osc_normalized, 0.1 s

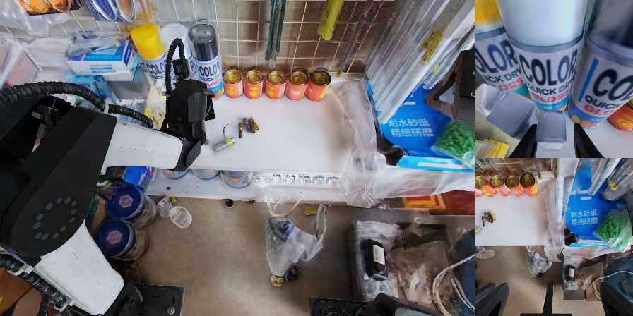R 274 -271 311, 51 1 -86, -1 -100 -1, 94. L 478 164 81, 91 22 -35, 24 -97 1, 36. Camera 56 0 549, 46 6 -89, 7 -100 -3

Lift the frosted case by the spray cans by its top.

[0.000, 0.000, 0.000, 0.000, 0.000, 0.000, -0.91, -0.003, 0.001, -0.001, 0.000, 0.000, 0.000, 0.36]
